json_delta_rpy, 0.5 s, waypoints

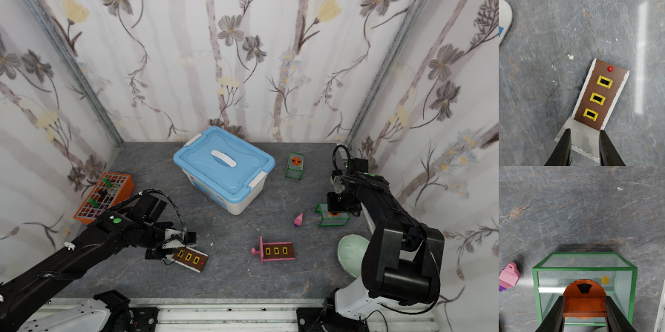R 331 -377 91, 24 0 -97, 2 -100 1, 38. L 190 163 106, 14 -35 -93, -99 2 -15, 28. Camera -57 -60 803, 63 -1 -77, 0 -100 1

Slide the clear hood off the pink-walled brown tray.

{"right": {"position": {"x": 2.4, "y": 1.3, "z": -7.4}, "rotation": {"roll": 0.7, "pitch": 0.3, "yaw": 0.3}, "grip": 0.22}, "left": {"position": {"x": 15.5, "y": 47.2, "z": 15.1}, "rotation": {"roll": 6.3, "pitch": 3.6, "yaw": -13.0}}}
